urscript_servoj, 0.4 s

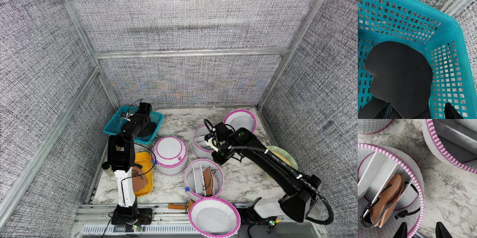R joints 37 84 82 -77 -3 -3, 225 -132 194, 12 13 -98, 62 -78 -3, 28. L joints -5 122 97 -29 -39 -75, 537 366 128, 51 58 -63, 85 -27 45, 56. Camera -104 47 903, 64 2 -77, 0 -100 -2
servoj([0.6409, 1.4640, 1.4346, -1.3495, -0.0490, -0.0469]) # right
rq_move(177) # right
servoj([-0.0872, 2.1250, 1.6974, -0.5029, -0.6841, -1.3136]) # left
rq_move(99) # left

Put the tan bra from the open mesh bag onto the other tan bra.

servoj([0.5978, 1.5523, 1.5111, -1.3730, -0.2626, -0.3794]) # right
rq_move(176) # right
servoj([-0.2982, 1.8386, 1.5919, -0.8433, -0.7428, -1.3702]) # left
rq_move(81) # left
